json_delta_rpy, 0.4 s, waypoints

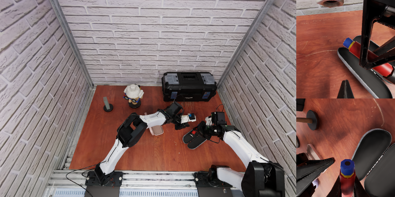R 267 -246 100, 41 39 -83, -48 -68 -56, 18. L 308 -204 84, -5 -82 -57, -100 8 -4, 0. Camera -116 73 900, 62 -1 -78, 1 -100 2

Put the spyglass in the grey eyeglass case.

{"right": {"position": {"x": -13.2, "y": -8.8, "z": -19.4}, "rotation": {"roll": -2.8, "pitch": 18.3, "yaw": -12.4}, "grip": 0.04}, "left": {"position": {"x": -1.5, "y": 0.8, "z": -5.6}, "rotation": {"roll": 0.6, "pitch": 1.9, "yaw": -0.8}}}
